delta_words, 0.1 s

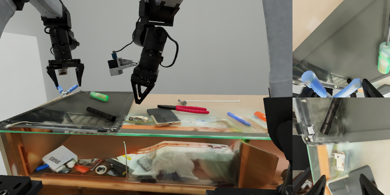R -19 127 453, -26 96 6, 13 -3 99, 57. L -292 109 565, 11 99 -12, 81 -2 59, 73. Camera 205, 0 27 96, 100 1 0

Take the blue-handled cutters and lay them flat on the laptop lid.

R right 1 down 4 near 4 tipnear 1 open 1 L left 5 down 1 near 6 tipnear 2 tipleft 1 close 41
